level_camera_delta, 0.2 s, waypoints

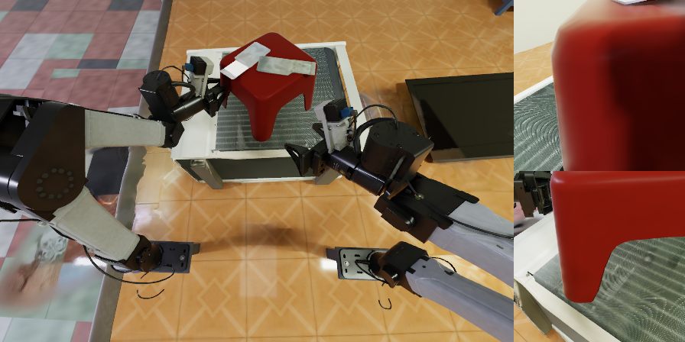R 103 370 221, -60 38 70, 78 9 62, 92. L -103 407 420, 74 12 66, 66 6 -75, 32. Camera 890, -2 94 34, 100 2 0

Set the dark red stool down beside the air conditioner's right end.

L500485503503499498468
